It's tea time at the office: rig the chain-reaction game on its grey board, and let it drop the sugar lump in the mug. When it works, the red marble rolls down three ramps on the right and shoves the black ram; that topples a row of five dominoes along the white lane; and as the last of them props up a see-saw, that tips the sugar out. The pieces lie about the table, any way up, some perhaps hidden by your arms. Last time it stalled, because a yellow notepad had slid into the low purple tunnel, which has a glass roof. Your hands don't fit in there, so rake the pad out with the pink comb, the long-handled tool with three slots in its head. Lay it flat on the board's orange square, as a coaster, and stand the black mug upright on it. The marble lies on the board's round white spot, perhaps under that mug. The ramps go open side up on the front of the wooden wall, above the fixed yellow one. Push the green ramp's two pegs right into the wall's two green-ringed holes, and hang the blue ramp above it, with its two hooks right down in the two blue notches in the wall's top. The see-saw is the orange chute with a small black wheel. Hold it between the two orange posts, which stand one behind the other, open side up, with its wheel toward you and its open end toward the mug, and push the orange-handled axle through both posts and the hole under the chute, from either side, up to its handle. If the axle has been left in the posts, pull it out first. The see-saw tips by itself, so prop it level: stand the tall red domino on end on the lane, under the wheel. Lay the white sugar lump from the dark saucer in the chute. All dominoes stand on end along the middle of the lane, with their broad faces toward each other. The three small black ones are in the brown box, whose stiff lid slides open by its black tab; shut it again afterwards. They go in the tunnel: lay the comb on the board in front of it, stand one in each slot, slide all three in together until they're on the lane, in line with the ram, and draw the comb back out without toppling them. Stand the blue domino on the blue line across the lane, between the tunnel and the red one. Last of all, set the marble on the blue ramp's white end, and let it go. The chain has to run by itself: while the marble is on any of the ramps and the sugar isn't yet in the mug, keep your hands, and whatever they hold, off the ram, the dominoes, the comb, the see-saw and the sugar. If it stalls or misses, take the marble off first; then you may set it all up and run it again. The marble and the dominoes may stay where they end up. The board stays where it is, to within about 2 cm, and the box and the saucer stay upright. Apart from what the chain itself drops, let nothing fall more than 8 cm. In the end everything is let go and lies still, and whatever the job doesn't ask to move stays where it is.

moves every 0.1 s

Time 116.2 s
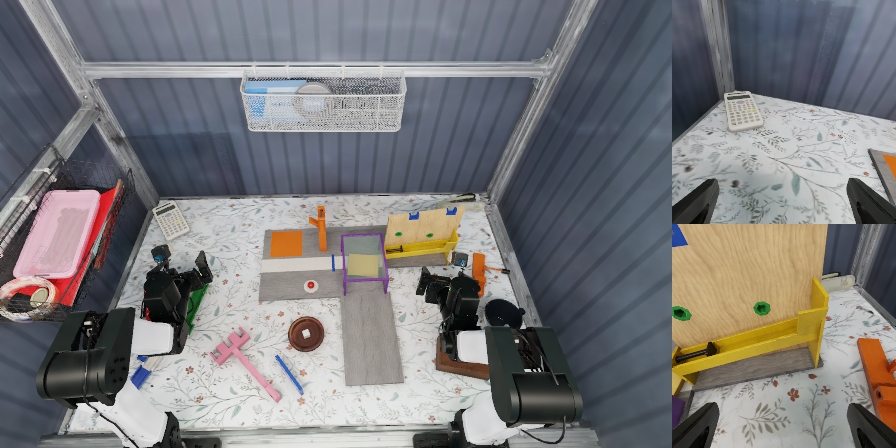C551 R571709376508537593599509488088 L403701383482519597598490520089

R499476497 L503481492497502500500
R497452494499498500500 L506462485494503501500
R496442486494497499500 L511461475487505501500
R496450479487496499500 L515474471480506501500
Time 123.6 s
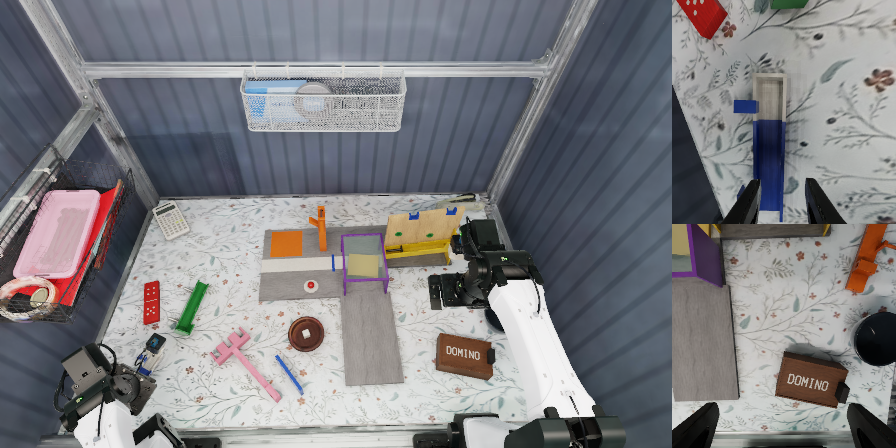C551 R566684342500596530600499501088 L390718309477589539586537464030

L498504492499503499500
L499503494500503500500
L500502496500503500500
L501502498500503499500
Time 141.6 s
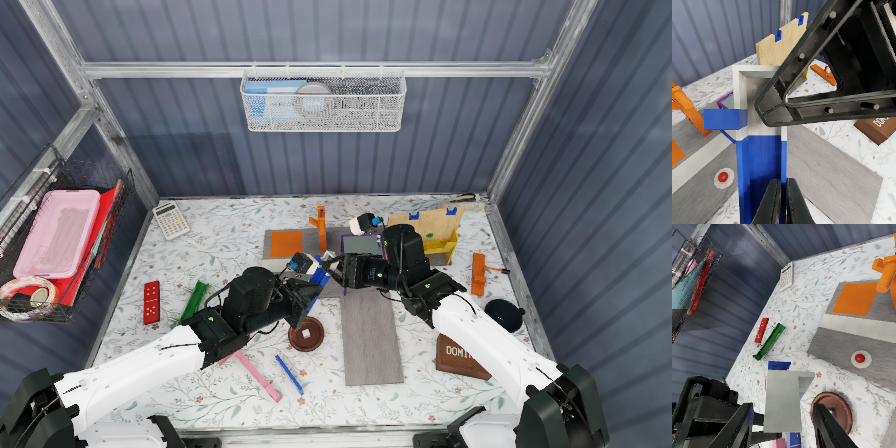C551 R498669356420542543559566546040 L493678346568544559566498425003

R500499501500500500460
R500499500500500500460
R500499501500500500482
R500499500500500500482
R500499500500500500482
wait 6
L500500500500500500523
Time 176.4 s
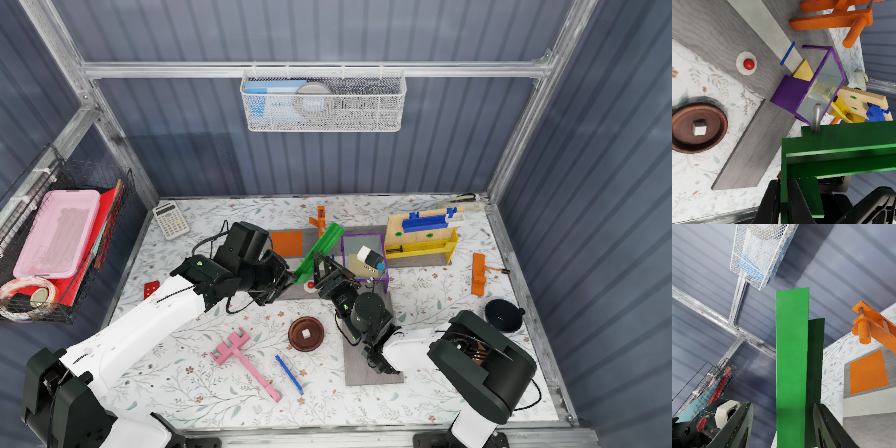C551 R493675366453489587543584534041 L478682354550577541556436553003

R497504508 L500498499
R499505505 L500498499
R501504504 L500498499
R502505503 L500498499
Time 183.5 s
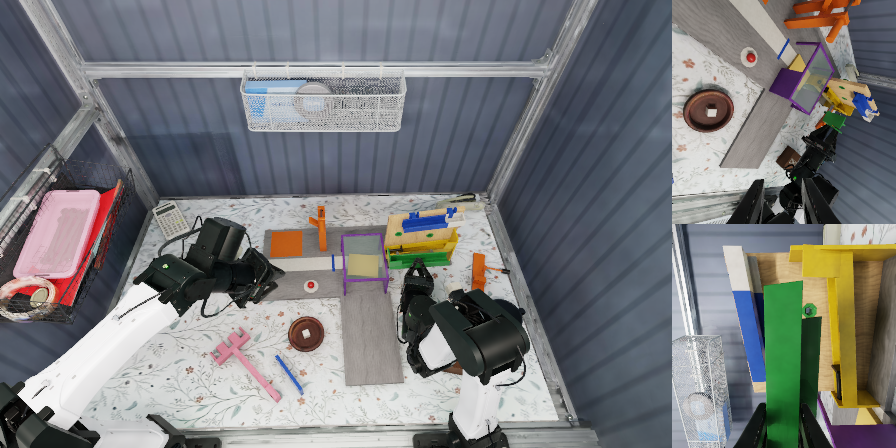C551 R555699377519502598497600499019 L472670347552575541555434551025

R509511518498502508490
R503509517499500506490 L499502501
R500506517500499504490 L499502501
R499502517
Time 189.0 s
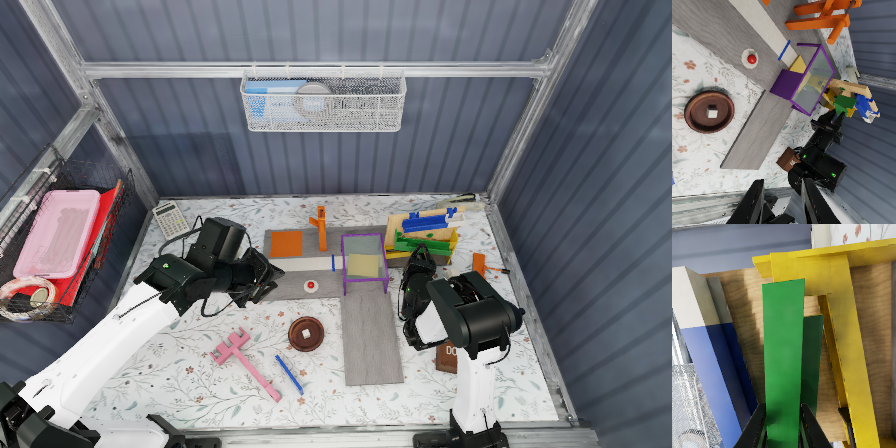C551 R559703391524503597488599500019 L472670347551576541556435552025

R497498504500497500490
R497498504500497500490
R497498504500497500490
R497498504
R497498504
R497498504
R497498504
R497498504
R497498503
R497498503
R497498503
R497498503
R497498503
R497498503
R497498503
R497498503
R497499503
R497498503501495500490
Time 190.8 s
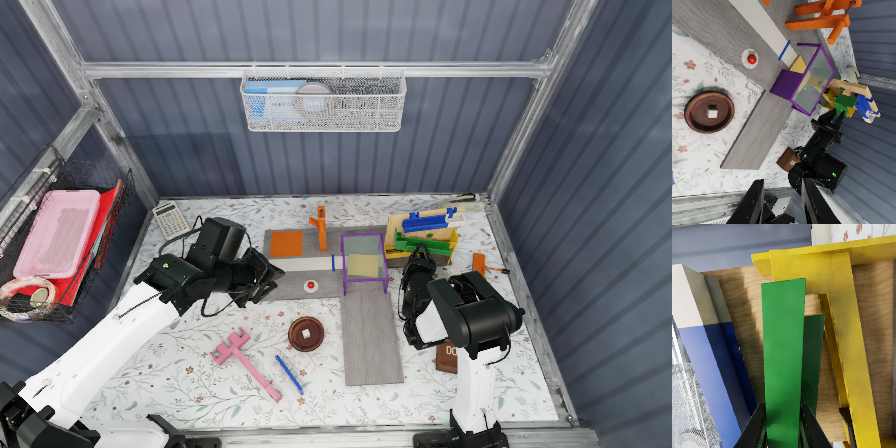C551 R559703391524503597488599499019 L472670347551576541556435552025

R497498503501493500490
R496498503501490500490
R496498503501489500490
R496498503501490500490
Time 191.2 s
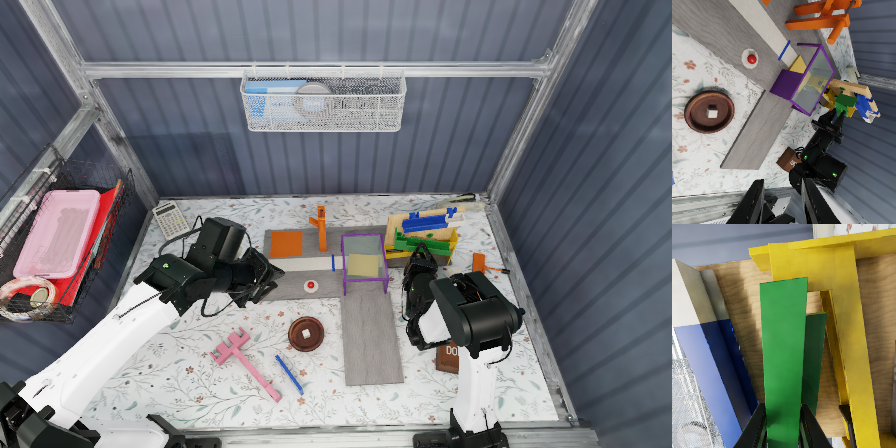C551 R559703392518503598488599499019 L472670347551576541556435552025

R496498503501493500490
R496498502501495500490
R497498502501496500490
R497498502501497500490
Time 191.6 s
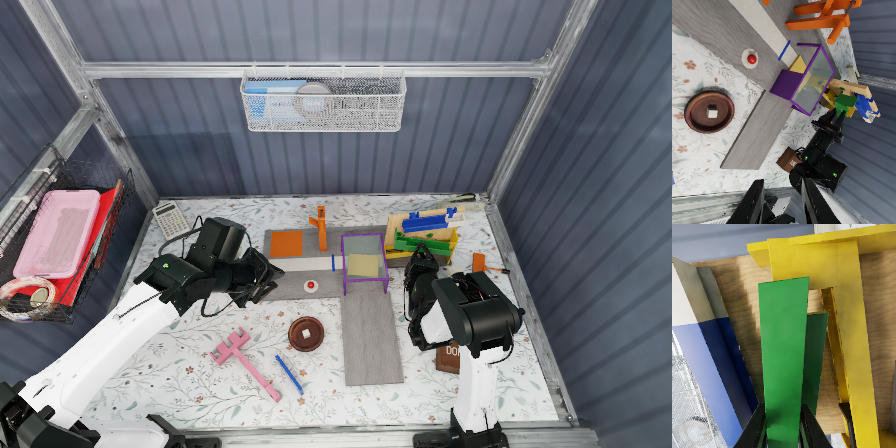C551 R559703392515503599488599499019 L472670347551576541556435552025

R497498502500497500490
R497498502
R497498502
R497498502
R497498502
R497498502
R497498502
R497498502
R497498502
R497498502
R497498502
R497498502
R497498502
R497498502
R497498502
R497498502
R497498502
R497498502
R496498503501495500490
R496498503501492500490
R495498503502490500490
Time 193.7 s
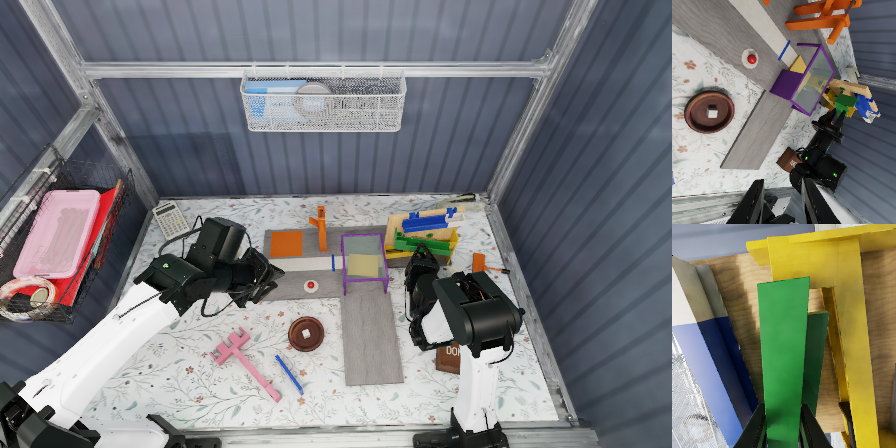C551 R559703392513502599488599499019 L472670347551576541556435552025

R495498503502488500490
R495498503502490500490
R495498502501493500490
R495498502501495500490
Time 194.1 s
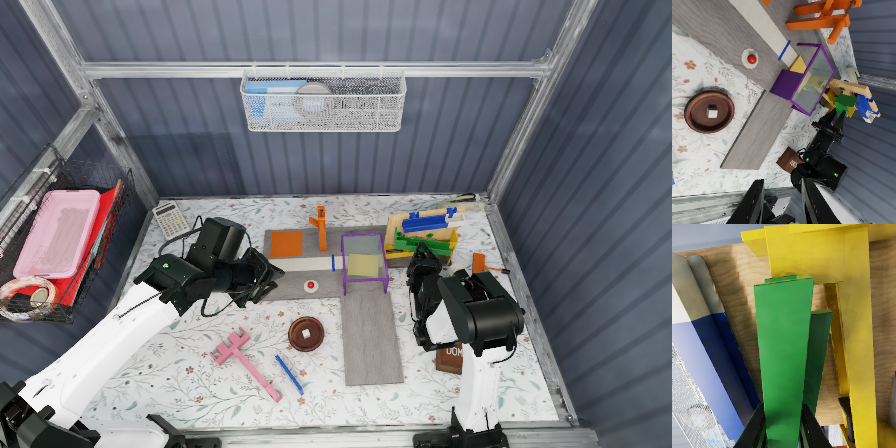C551 R558703392506502600488599499019 L472670347551576541556435552025

R496498502501497500490
R496498502
R496498502
R496498502
R496498502
R496498502
R496498502
R496498502
R496498502
R496498502
R496498502
R496498502
R496498502
R496498502
R496498502
R496498502
R496498502
R496498502
R496498502
R496498502
R494496499
R492494497502499500490
R490495496501499500490
R490497495
R491497495500501500490
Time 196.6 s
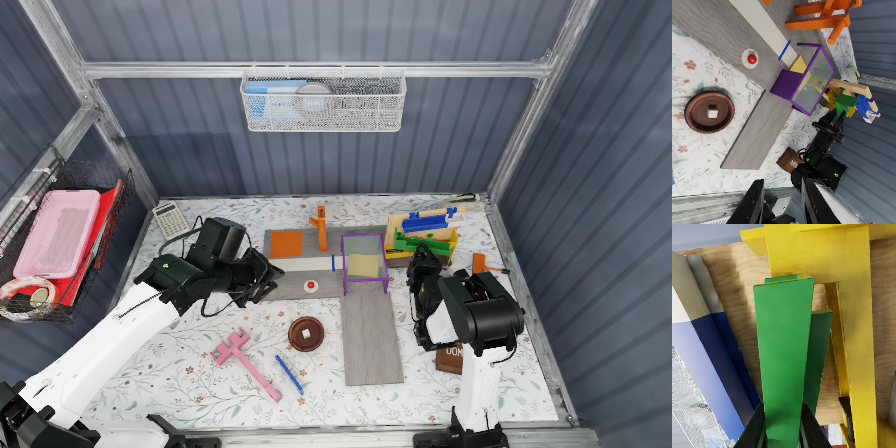C551 R558703392505502600488599498019 L472670347551576541556435552025

R490497495
R494496495
R499494496
R501492496502503500490
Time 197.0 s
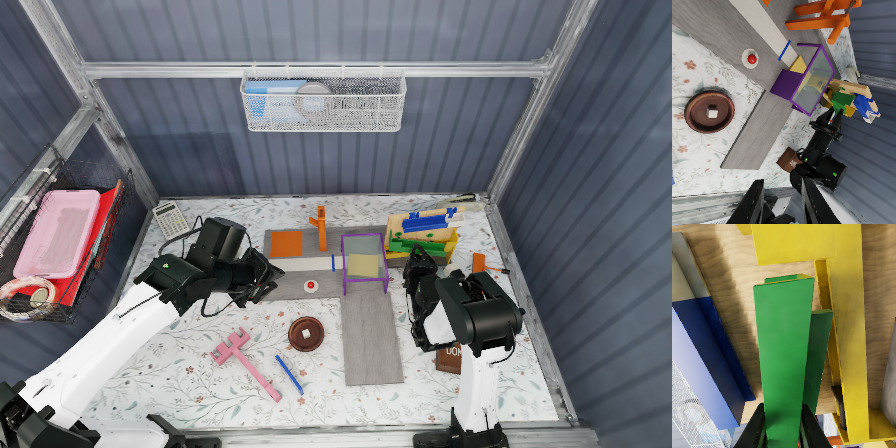C551 R555704392503504600488599496019 L472670347551576541556435552025

R501492496503503500490
R501492496503503500490
R501491496503503500490
R501491496503503501490
R501491496503503500490
R501491496503503500490
R501491496503503500490
R501491496503503500490
R501491496503503500490
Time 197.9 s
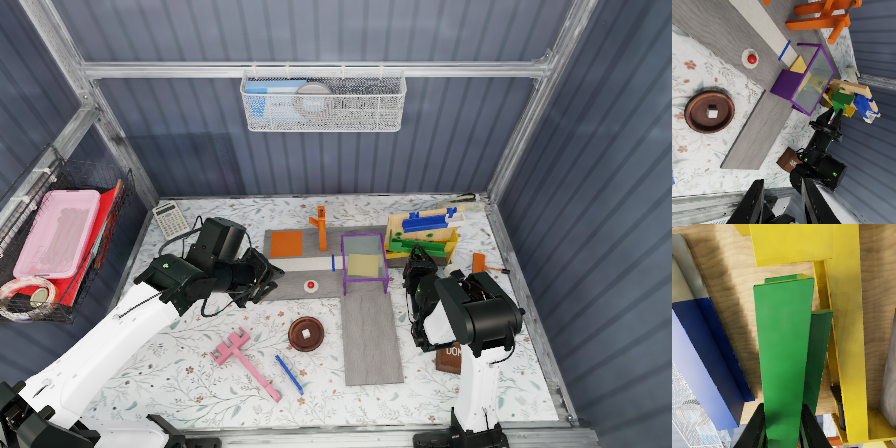C551 R555705391504505600488599496019 L472670347551576541556435552025

R501491497503502500490
R501492497503502500490
R501492497503501500490
R501494497
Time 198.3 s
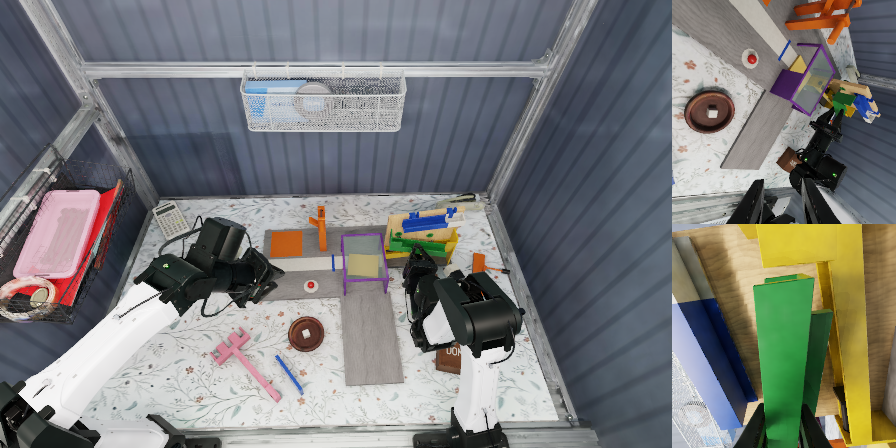C551 R556704391505504600488599497019 L472670347551576541556435552025

R500494497
R500495497
R500495497
R500495497
R500496497
R500496497
R500496497
R500496497
R500496497
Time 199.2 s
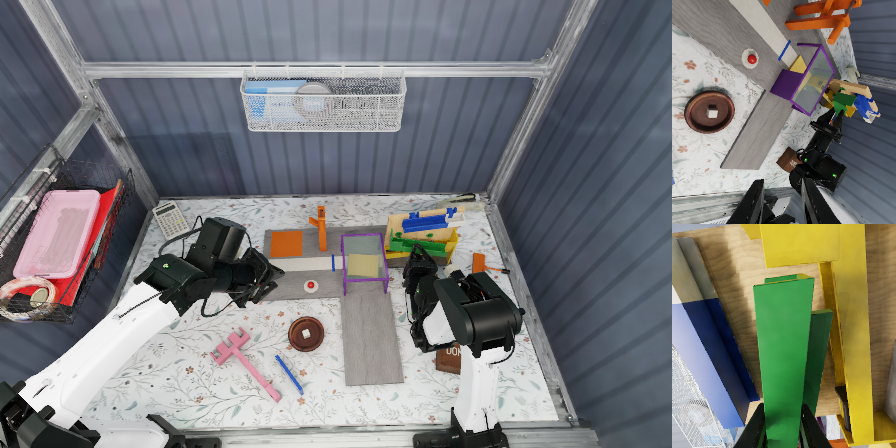C551 R556704391505503600488599498019 L472670347551576541556435552025

R500496498
R500496499
R500497500
R500498500
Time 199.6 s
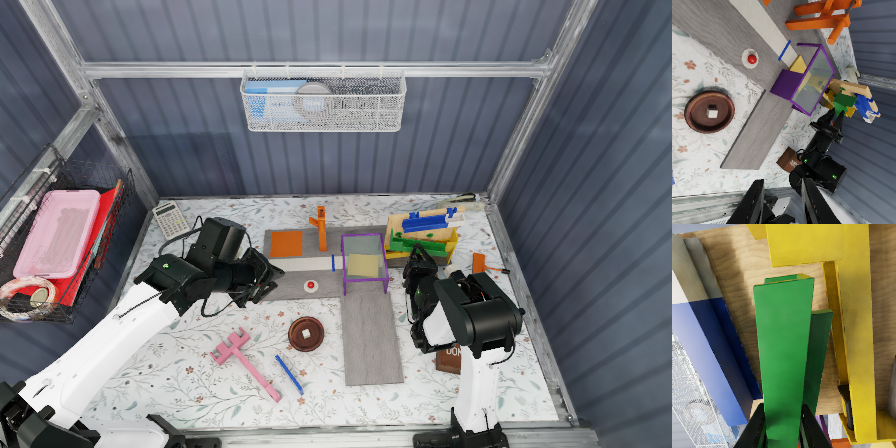C551 R556703391505502600488599499019 L472670347551576541556435552025

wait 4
R500502501500498500490
R500506501499495500490
R501507502499495500490
R500507502500493500490
R499507502500492499490
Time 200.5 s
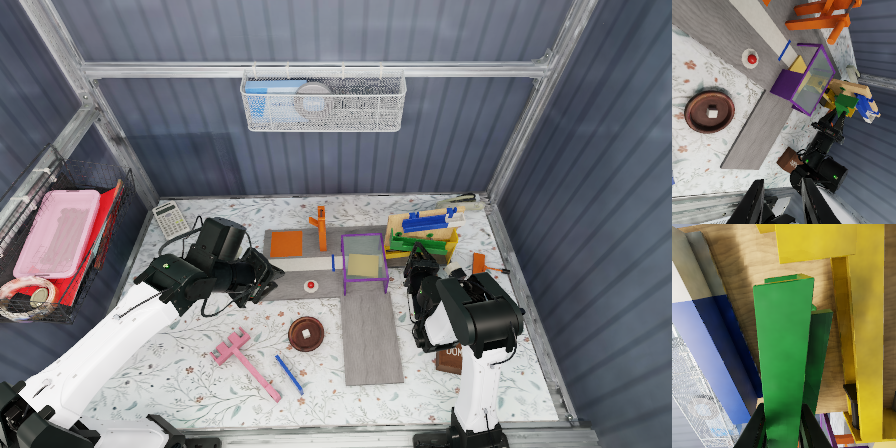C551 R556701391501500600487599500019 L472670347551576541556435552025

R498505502500491499490
R498506502500491499490
R498507502500493500490
R499507503500495500490
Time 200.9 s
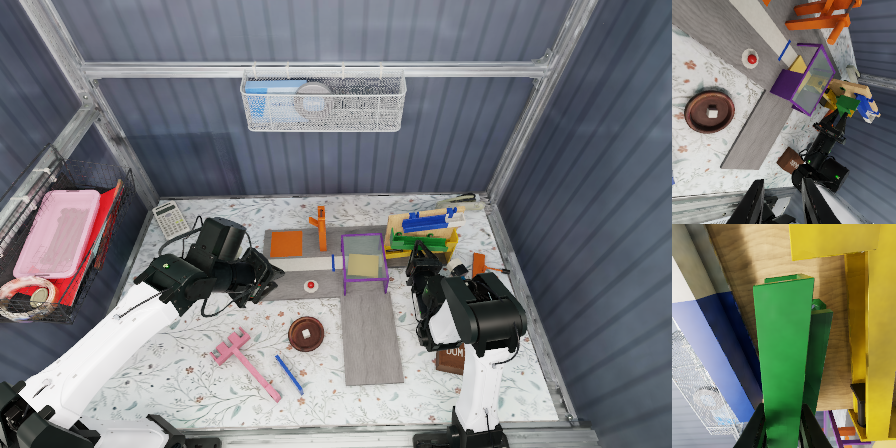C551 R555700392495498600487599501019 L472670347551576541556435552025

R499507502499496500490
R500507502
R501507502
R501508502
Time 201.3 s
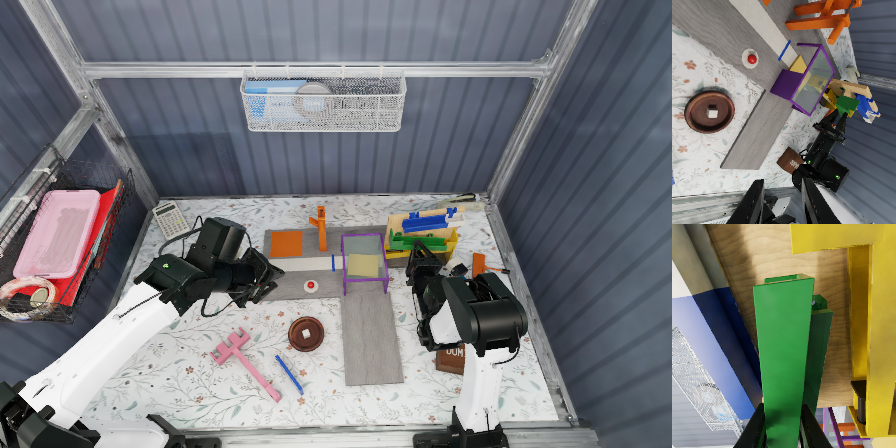C551 R555700392493498600487599501019 L472670347551576541556435552025

R501508502
R501508502
R502507502
R502507502
R502508502
R502508502
R502508502
R502508502
R502507502
R501506502
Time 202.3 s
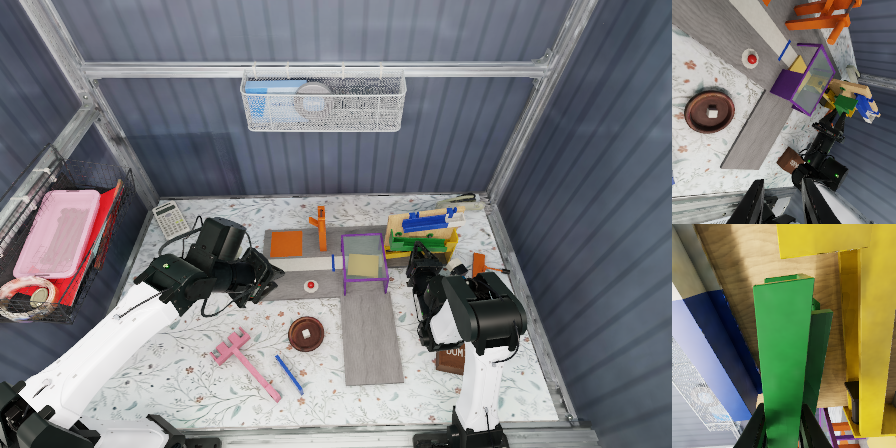C551 R555702392493499600488599500019 L472670347551576541556435552025

R500502502
R499501502
R499501502
R500501502
hold
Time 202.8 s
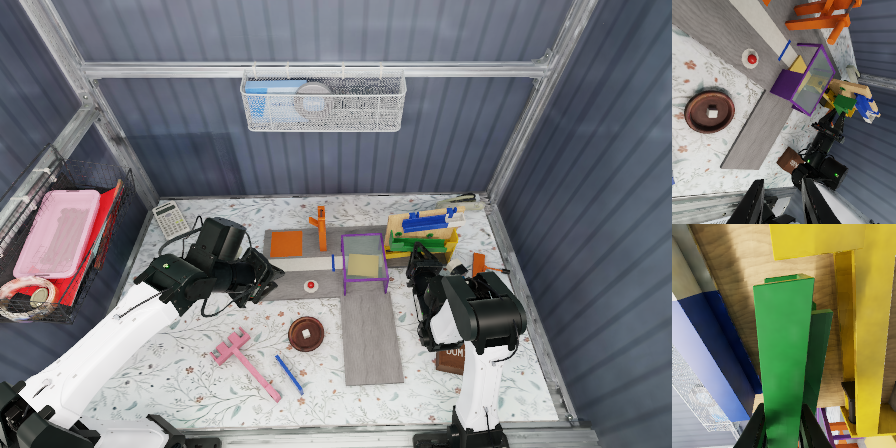C551 R555702392493500600488599499019 L472670347551576541556435552025

hold
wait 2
R500499502
R500497501
R500497501
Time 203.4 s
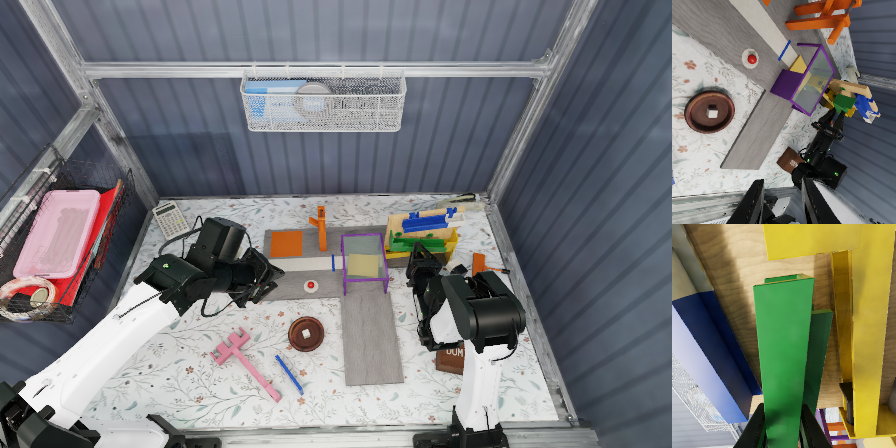C551 R555703392492500600488599499019 L472670347551576541556435552025

R500497500
R500497500
R500497500
R500497500
R500497500
R500497500
R500497500
R500497500
R500497500
R500497500
R501498502
R503498503
R503498503
R502500502
hold
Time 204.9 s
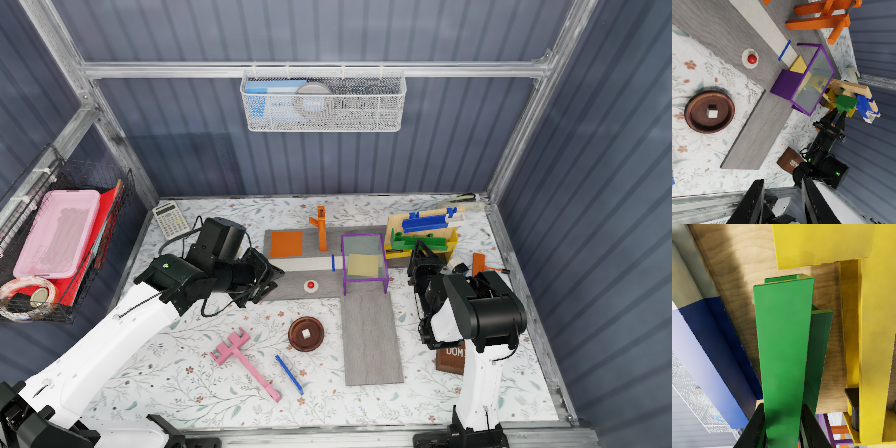C551 R556702393493499600488599500019 L472670347551576541556435552025

hold
hold
hold
hold
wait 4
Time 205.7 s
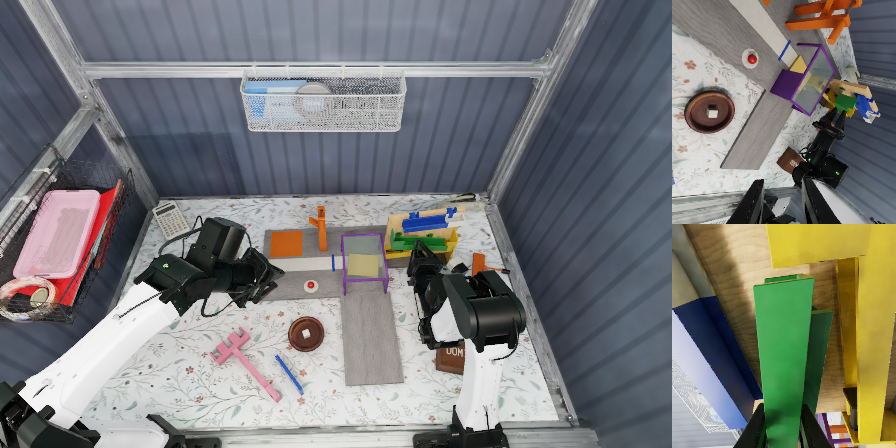C551 R556702393492499600487599500019 L472671347551576541556435552025

hold
R500502502
R500504504499501499490
R500504505
R500500505
R500499506500501500490
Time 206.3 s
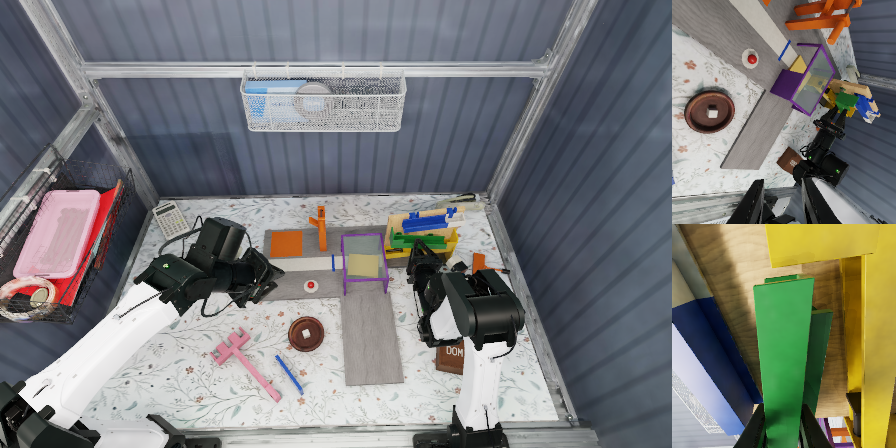C551 R556702394492498600487599501019 L472671347551576541556435552025

R500500505
R500500504
R500500502
hold
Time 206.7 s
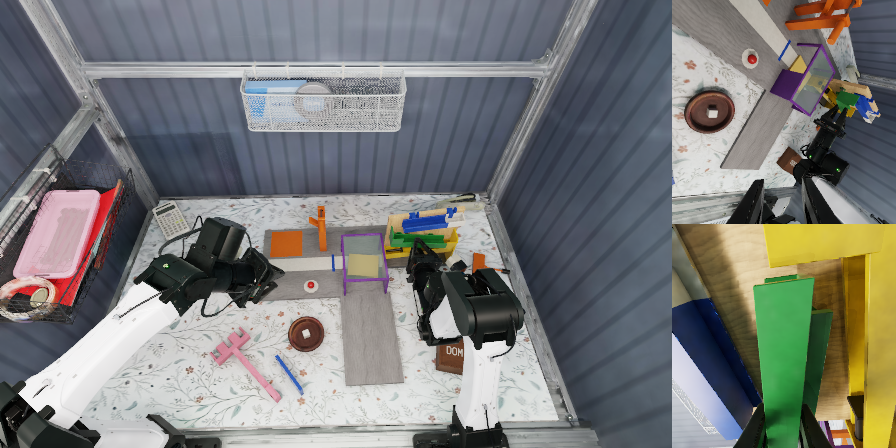C551 R556702395492498600487599501019 L472671347551576541556435552025

hold
hold
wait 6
R500503505498501499490
R500504508497501499490
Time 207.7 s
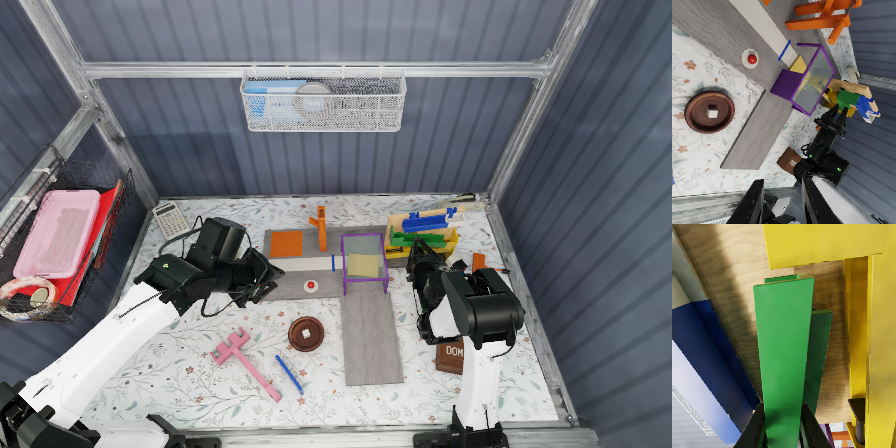C551 R556702396493499600487599500019 L472671347551576541556435552025

R500506510497501499490
R501507507497501499490
R500503508499501499490
R499500511500501499490
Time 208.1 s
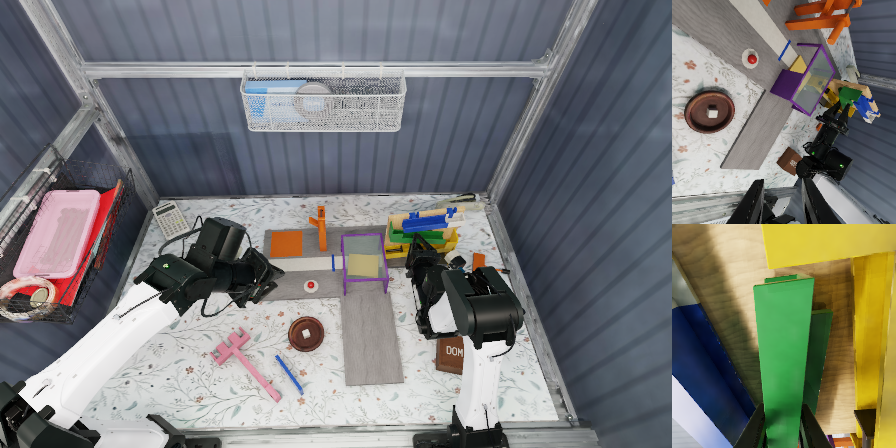C551 R556702399493500600487599500019 L472671347551576541556435552025

R500500509
R500501506
R500500505
R500500505
R500501505
R500500505
R500500505
R500500505
R500500505
R500500505
R500500505
R500500505
R500500505
R500500505500500500520
R500500505500500500520
